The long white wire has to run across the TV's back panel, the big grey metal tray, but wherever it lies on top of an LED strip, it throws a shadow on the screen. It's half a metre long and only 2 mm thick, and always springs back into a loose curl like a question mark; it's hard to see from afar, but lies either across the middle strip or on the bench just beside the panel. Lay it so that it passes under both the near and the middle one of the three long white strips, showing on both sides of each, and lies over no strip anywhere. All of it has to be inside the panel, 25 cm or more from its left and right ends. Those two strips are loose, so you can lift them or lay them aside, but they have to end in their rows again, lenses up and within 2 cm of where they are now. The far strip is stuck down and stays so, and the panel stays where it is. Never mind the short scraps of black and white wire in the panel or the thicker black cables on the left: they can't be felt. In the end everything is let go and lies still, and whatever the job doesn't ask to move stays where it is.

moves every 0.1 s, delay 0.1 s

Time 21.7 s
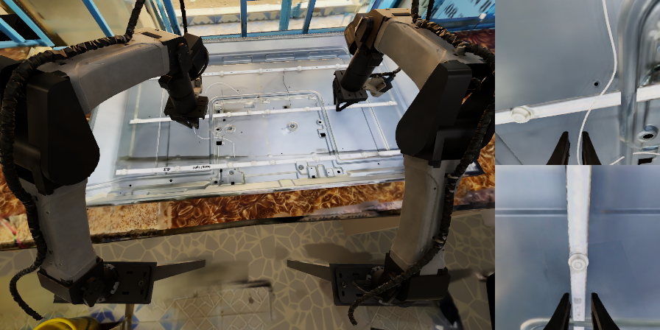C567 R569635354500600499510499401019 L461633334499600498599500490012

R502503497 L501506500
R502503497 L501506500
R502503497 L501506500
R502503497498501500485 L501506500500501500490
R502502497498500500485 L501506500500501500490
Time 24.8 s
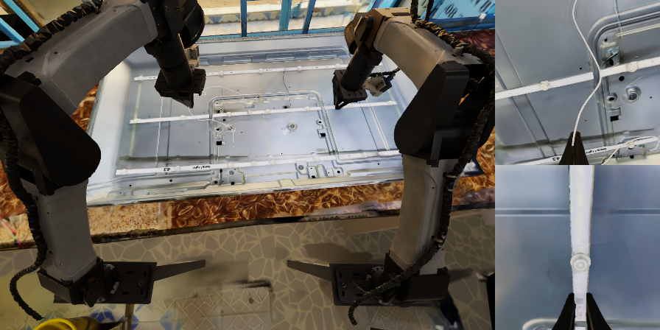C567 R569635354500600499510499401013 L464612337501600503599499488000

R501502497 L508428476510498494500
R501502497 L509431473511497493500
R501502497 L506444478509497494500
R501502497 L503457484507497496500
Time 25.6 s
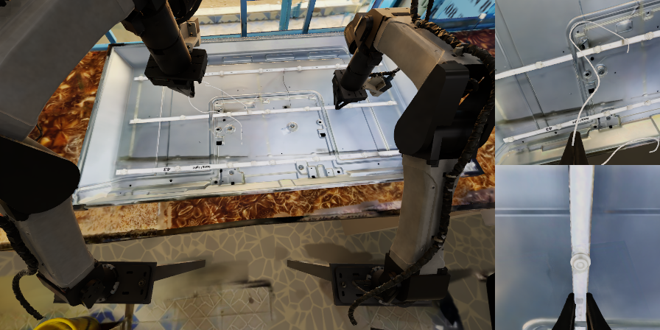C567 R569635354500600499510499401013 L470593329506599511599496486000

R501502497 L496479497504497498500
R501502497 L496485496503498498500
R501502497 L497489498
R501502497 L499493499
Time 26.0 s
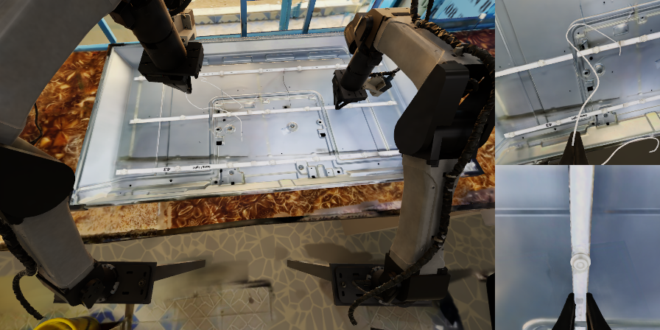C567 R569635354500600499510499401013 L469588328507599514599494488000

R501502497
R501502497 L501502501
R501502497 L501502501
R501502497 L501502501
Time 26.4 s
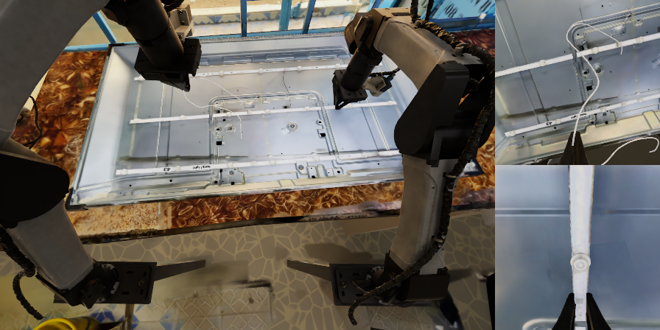C567 R569635354500600499510499401013 L469587328508599515599494488000

R501502497 L500502501
R501502497 L500502502
R501502497 L501502501
R501502497 L501502501
R501502497 L501502501
R501502497 L500502501
R501492499 L500502501
R501482500501501500490 L500502501
R500477514507501501490 L502504493498504502500
R498472526513501501490 L504506485497508503500
R496471540518500502490 L504516484494511505500
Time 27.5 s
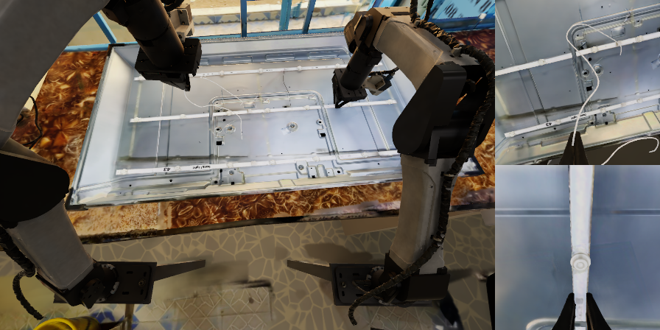C567 R569635356500600501510501401013 L469587328508599515599494488000

R495471547521500503490 L503521485493512506500
R495473547521500503490 L502526491493510505500
R494476543520501503490 L500534494492506505500
R496476530515501502490 L500542498493504504500
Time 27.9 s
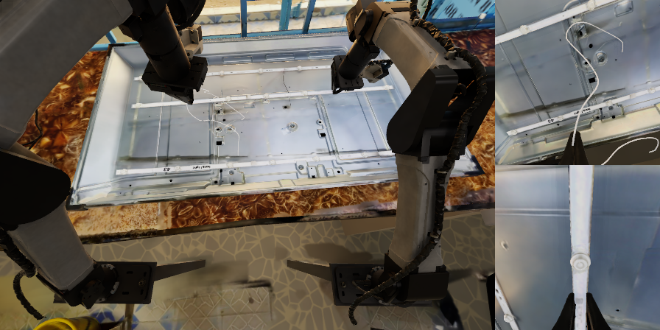C567 R568633370499598519510519402013 L469595323503600506598498479000

R496475519511500502490 L502548500494503503500
R497474511508500502490 L502551502496503503500
R497475508506500502490 L503551505497502502500
R497475506505500502490 L504550506498502501500
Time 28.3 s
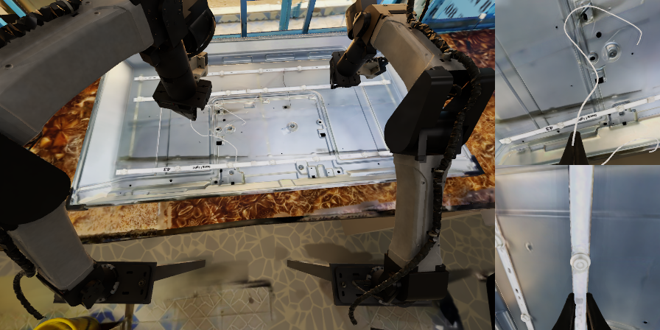C567 R567634373498597524509524403013 L469607322500600501598500478000

R497475505505500501490 L504548506498502501500
R498480502503500501490 L503538505
R499485498 L502534504
R499485499 L502531503
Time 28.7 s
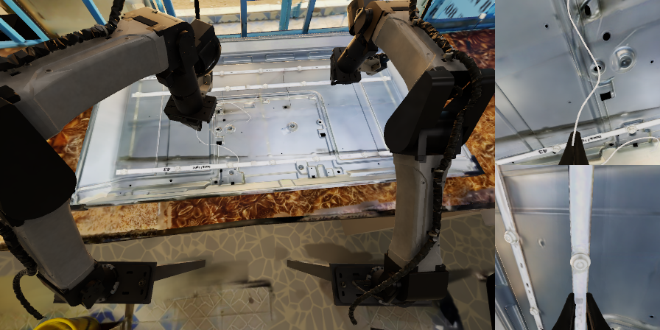C567 R567631375497596527509527404013 L469619323500600500597500478000

R499486500 L501531501
R500487501 L500529500497501501500
R500489501 L500523500497501502500
R500492500 L500521499497501502500
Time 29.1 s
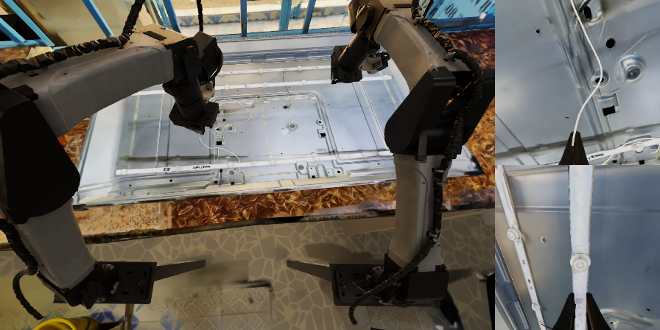C567 R567629375497596527509527404013 L470625324500600501597500478000

R500496500 L499520497497501502500
L498521496497501502500
R500503500 L497522496496501502500
R500505499 L498521496497501502500
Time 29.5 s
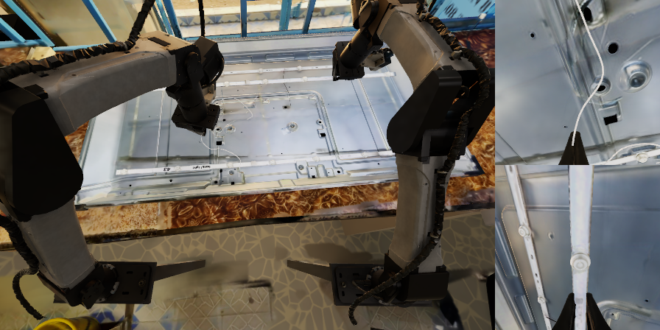C567 R567627375497596529509529405013 L470628325501600501597500478000

R500504499 L498521496497501502500
R500504499 L498518495496501502500
R500503500 L498514496496501502500
R500503500 L498512496496501502500
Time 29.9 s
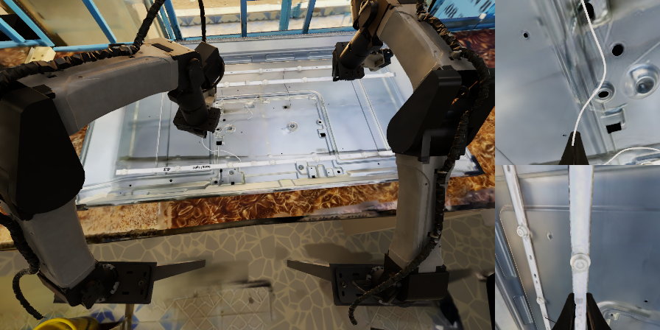C567 R567627375497596528509528405013 L470630325501600501597500478000

R500503500 L498511496497501502500
R500502500 L498511496497501502500
L498511496497501502500
L497510495497501502500
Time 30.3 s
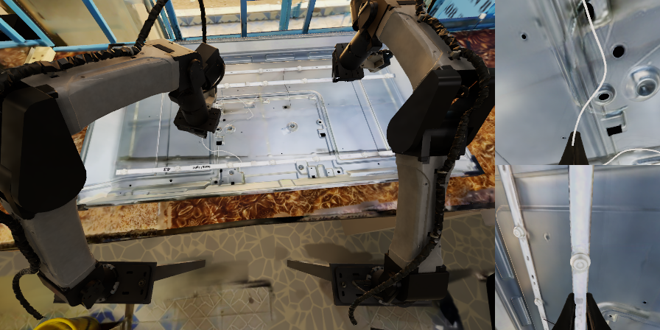C567 R567628374497596527509528404013 L470631325500600501597500478000

L497507496497501502500
L498503497
hold
hold
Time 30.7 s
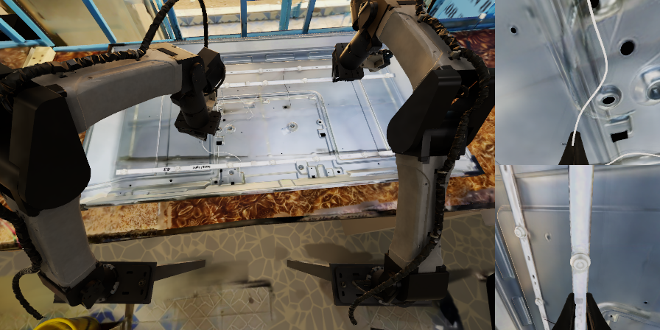C567 R567628375497596528509528404013 L470633324499600499597500477000

hold
R501501490496500500490 L499500499499500500521
R502501480492500499490 L499500500500500500521
R503502466487500499490 L500500500500500500514
R505501456483500498490
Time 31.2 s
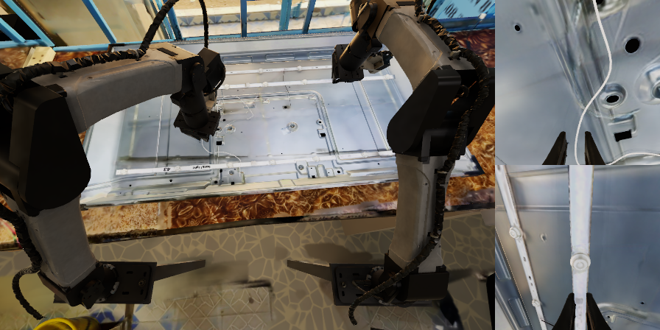C567 R567629373497597525509525404013 L469633324498600499597502476020

R505498451482500498490 L502489499
R506497450481500498490 L501478500
R506503457483500497490 L501463501
R506508465485500498490 L502452502503499498500
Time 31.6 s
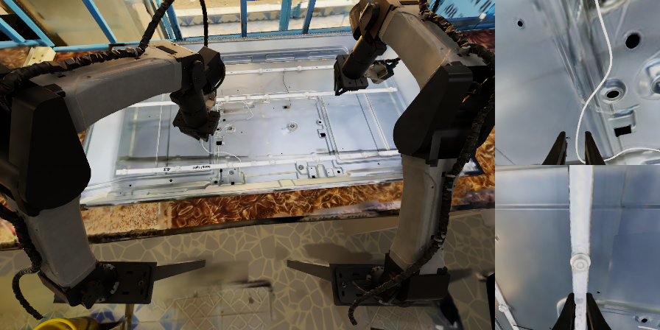C567 R568629361498599510509510401013 L469631324497600498597502476020

R505510473488500498490 L501455500503499498500
R505509480491500498490 L496452493507498498517
R504508486494500498490 L492446489510496497517
R504507489495500498490 L491440489514496496509
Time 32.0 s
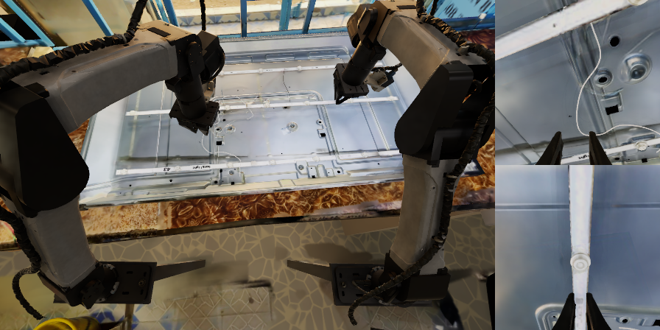C567 R568632356498600502509502400013 L469623324497600498597502477032

R504507492496500498490 L487441485515495496517
R504505494497500498490 L483448481515494497517
R504506494498500498490 L482456480514494497509
R504507494497500498490 L481458481515494497518
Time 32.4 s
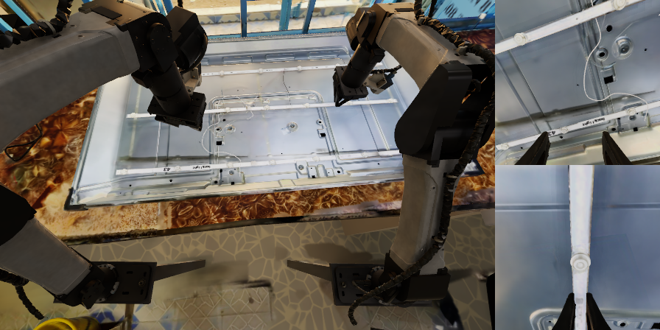C567 R568633355499600501509501400013 L464608318500600508598502480052

R504506494497500498490 L481457481517494497517
R504502496 L481459482517494497509
R504502496 L480459482518494496515
R504502496 L479459482518494496515
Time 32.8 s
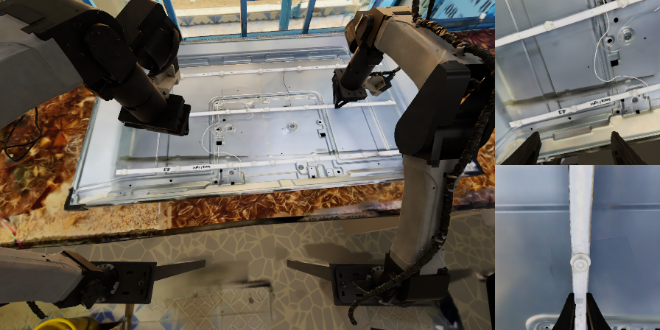C567 R568635355499600500509500400013 L458598310501598519599502483072

R504502495 L483466486516494496508
R504502495498500498533 L484467488515494497510
R504502495498500498533 L484470487514494497510
R503502495498500499524 L488478491510496498505
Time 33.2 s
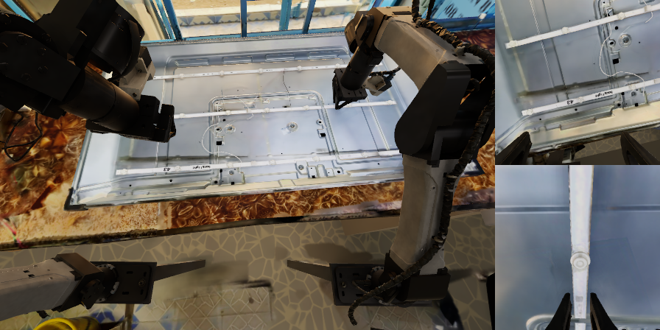C567 R568635355499600500509500400032 L453589304503595531599502487090

R502501496 L492483494508497498500
R502489497 L496489499506497498500
R502477497 L498492500505497499500
R503467487 L498492500505497499500
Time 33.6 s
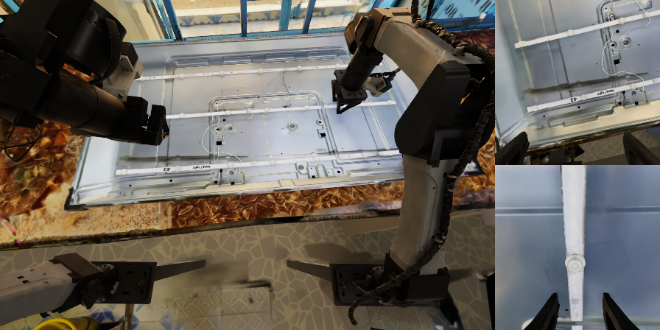C567 R568634354500600498509499400044 L451586302503594535599502488092

R504464477 L498491500505498498500
R504472473 L498492500505498498500
R504479470 L499493501504499498500
R505489467 L501495503503499499500
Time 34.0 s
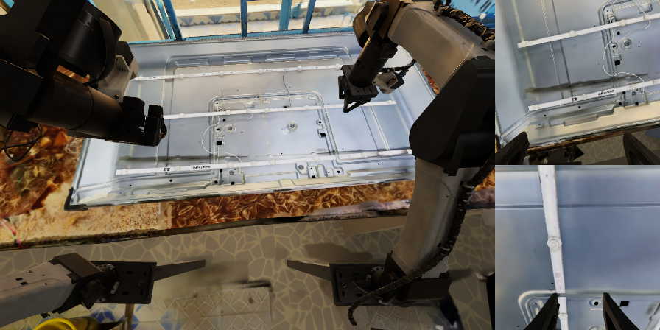C567 R569624346500600498509498400044 L450584302503593537599501490092

R506496462 L502498504
R506495466503499500500 L502500503
R507494470505498500500 L502500502
R507494472506498500500 L502500502
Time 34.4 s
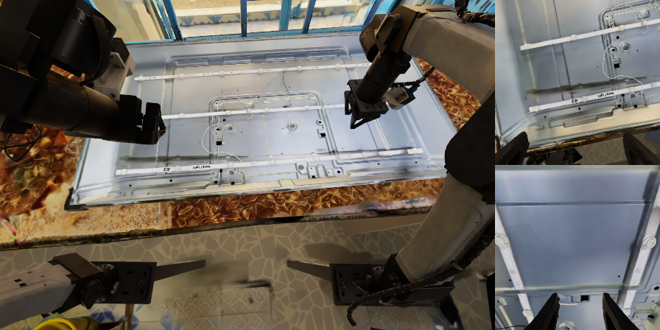C567 R570623331500600494509494401044 L450584302503592539600501491092

R507496474505499500500
R506497479505499500500
R506499484504499500500
R505500487503499500500
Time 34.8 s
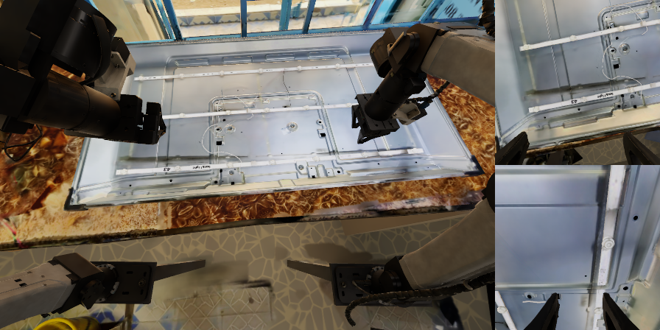C567 R572622320500600496510496401044 L450584302503592539600501491092

R504500491503499500500
R504502494503499500500
R503504497
R503505498
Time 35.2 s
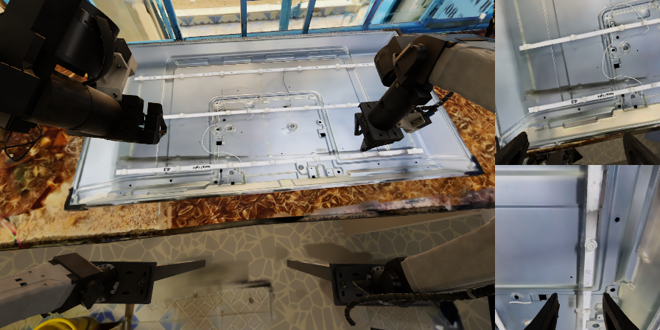C567 R572622315500600497511497401044 L450584302502592538600501491092

R503506499
R503506499
R503505499
R502503501
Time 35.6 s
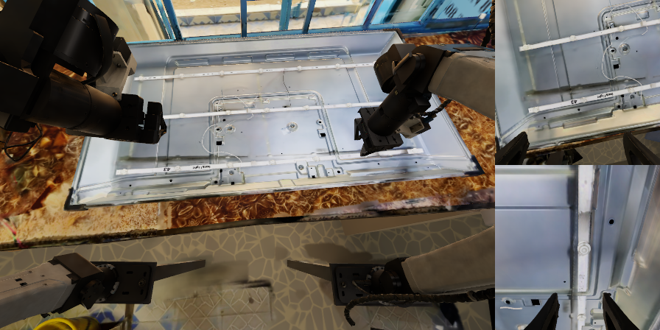C567 R573624313500600496511496401044 L450584303503592539600501491092

R502501503
R502500505
R502500504
R502500503
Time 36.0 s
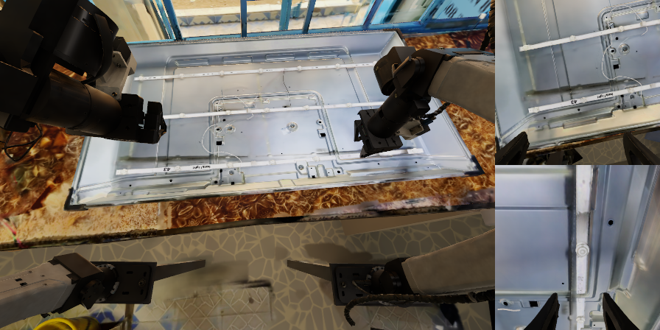C567 R573625313500600498511498401044 L450584303503592539600501491092

R502500502
R501500502
hold
hold
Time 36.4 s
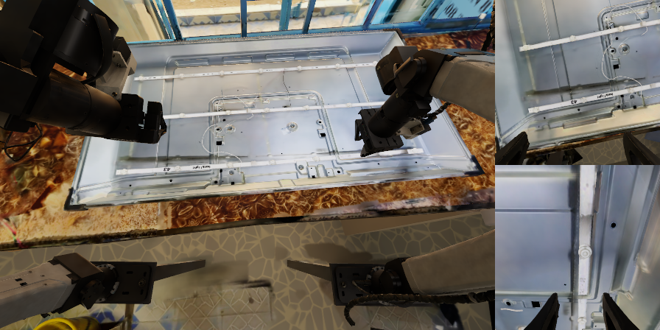C567 R573625313500600499511499401044 L450584303503592539600501491092

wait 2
R500508497
R500515496
R500516495
R500514497
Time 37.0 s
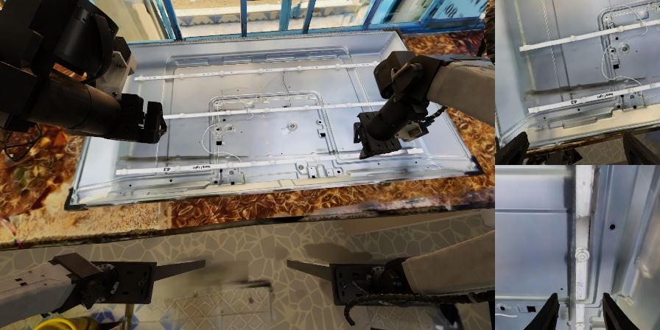C567 R573627312500600498511498401044 L450584303503592539600501491092

R499512499
R499512499
R499511500
R499510502
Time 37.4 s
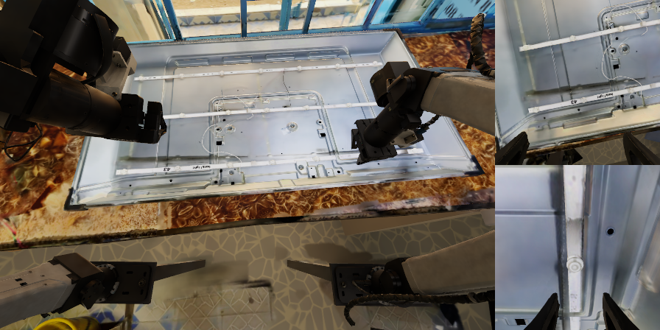C567 R573631310500600498511498401044 L450584303503592539600501491092

R499509502
R499509501
R499510500
R499510500
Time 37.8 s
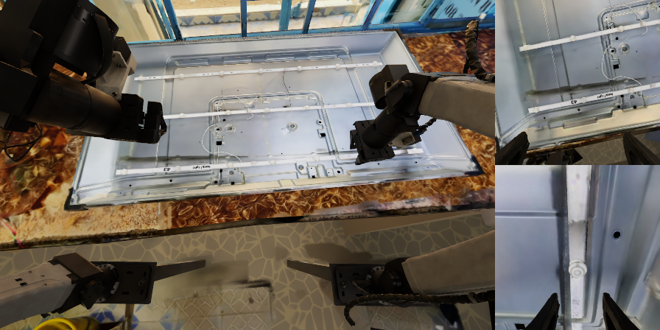C567 R573633311500600500511500401044 L450584303503592539600501491092

R500509499
R499508499
R499508498
R499508498
